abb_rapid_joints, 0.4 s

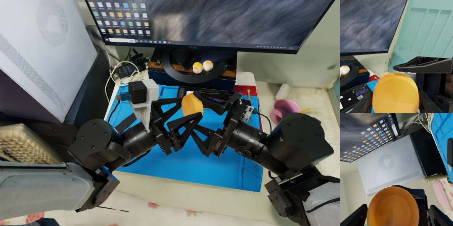R joints 24 72 14 57 -33 110, 269 -26 188, 54 84 -1, -31 19 -93, 86. L joints -35 87 15 78 21 -20, 270 -13 195, 56 -82 11, -81 -51 29, 62. Camera 39 -3 542, 53 7 -84, 6 -100 -4
T_ROB_R: MoveAbsJ [24.3,72.3,14.2,57.4,-33.2,110.5], vmax, fine, tool0;
T_ROB_R: g_MoveTo 86.1;
T_ROB_L: MoveAbsJ [-34.8,86.8,15.5,78.5,20.8,-20.1], vmax, fine, tool0;
T_ROB_L: g_MoveTo 61.9;

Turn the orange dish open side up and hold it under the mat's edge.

T_ROB_R: MoveAbsJ [24.2,72.2,14.5,57.7,-33.3,110.5], vmax, fine, tool0;
T_ROB_R: g_MoveTo 85.6;
T_ROB_L: MoveAbsJ [-34.7,86.5,15.9,78.3,21.0,-20.0], vmax, fine, tool0;
T_ROB_L: g_MoveTo 21.2;
